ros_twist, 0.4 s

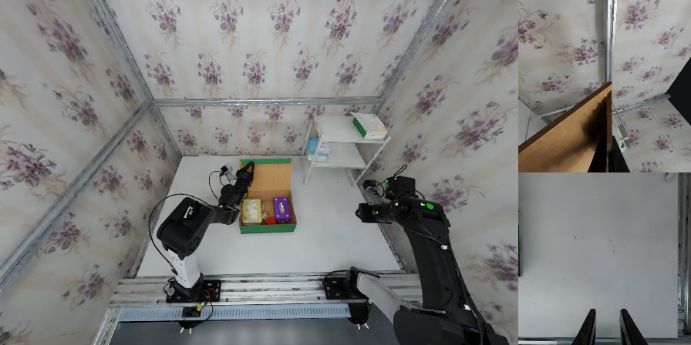R 223 -348 202, 42 -1 -91, -1 -100 1, 23. L 446 82 246, 86 -40 31, -34 -1 94, 3. Camera -56 59 788, 64 -1 -77, -2 -100 1

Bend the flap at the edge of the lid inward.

right_twist: {linear: {x: 0.000, y: 0.000, z: 0.000}, angular: {x: 0.00, y: 0.00, z: 0.00}}
right_gripper: {position: 0.024}
left_twist: {linear: {x: 0.001, y: 0.001, z: 0.000}, angular: {x: 0.00, y: 0.01, z: 0.00}}
left_gripper: {position: 0.000}
